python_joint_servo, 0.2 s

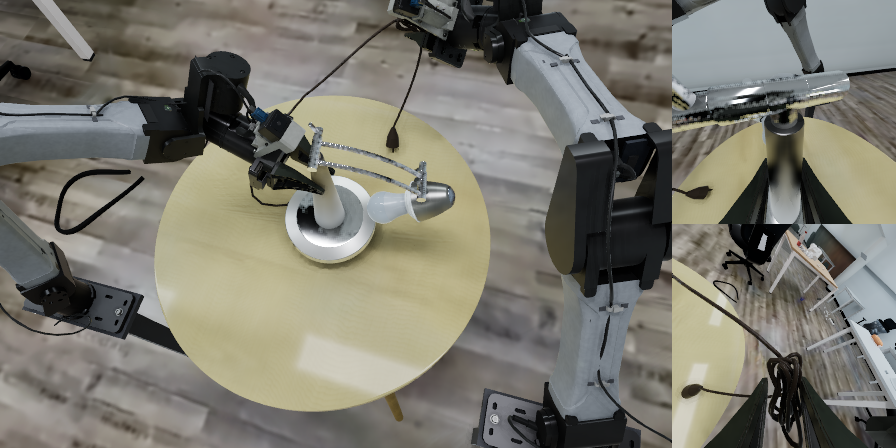R joints 22 125 109 -16 -36 -59, 520 -84 220, 42 80 -43, 82 -12 56, 34. L joints -44 102 64 8 54 29, 236 -11 196, -19 -94 -30, -98 21 -6, 31. Camera -61 -193 774, 37 22 -90, 27 -95 -13
right.servo_j([0.385, 2.183, 1.895, -0.277, -0.623, -1.031])
right.gripper.move(0.034)
left.servo_j([-0.763, 1.780, 1.119, 0.133, 0.941, 0.500])
left.gripper.move(0.031)

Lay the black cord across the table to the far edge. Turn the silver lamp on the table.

right.servo_j([0.381, 2.128, 1.850, -0.263, -0.599, -1.042])
right.gripper.move(0.006)
left.servo_j([-0.752, 1.829, 1.124, 0.094, 1.136, 0.544])
left.gripper.move(0.017)
